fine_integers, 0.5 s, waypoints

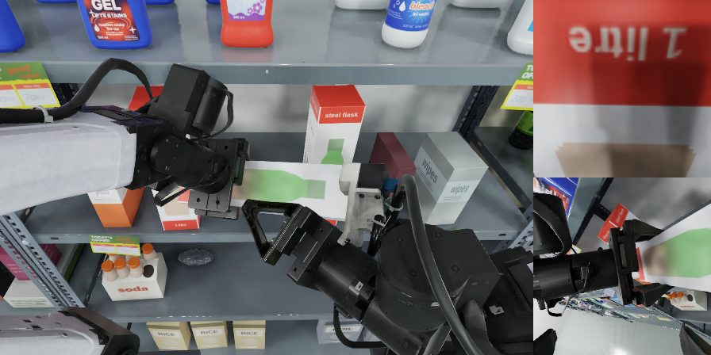R 129 25 -107, 76 64 -11, 31 -51 -80, 91. L 263 68 -178, 52 -41 -75, 78 -14 61, 71. Camera -127 48 200, 73 -4 -68, -4 -100 2
12920,2544,-10680,-17972,2190,-11161,9116,26297,6821,-17792,19508,14590,2399,7053

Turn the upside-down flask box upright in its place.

16199,2407,-9788,-17709,3844,-16186,9180,23293,9935,-14601,15478,17650,-5655,5644
